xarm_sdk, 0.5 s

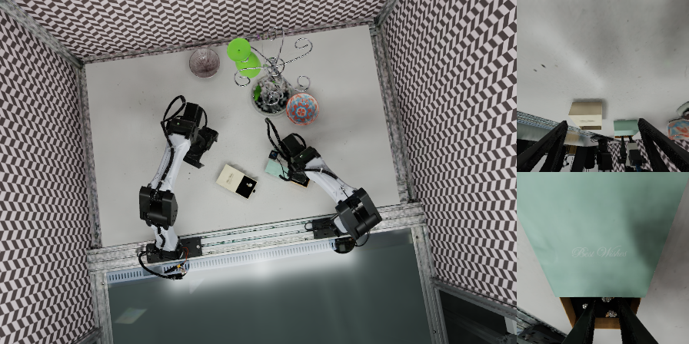R 224 -184 34, -1 0 -100, 85 -53 0, 27. L 325 128 87, -19 -25 -95, 81 -59 -1, 94. Camera 82 -18 1495, 10 -1 -99, -14 -99 0
right.set_servo_cartesian([224.0, -184.5, 33.6, -179.7, 0.1, 58.3])
right.set_gripper_position(247)
left.set_servo_cartesian([324.8, 127.9, 87.0, -179.7, 18.2, 53.9])
left.set_gripper_position(845)

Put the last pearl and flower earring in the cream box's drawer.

right.set_servo_cartesian([222.3, -185.5, 30.6, -179.6, 0.3, 58.3])
right.set_gripper_position(249)
left.set_servo_cartesian([324.6, 127.8, 87.0, -179.7, 18.2, 53.9])
left.set_gripper_position(850)
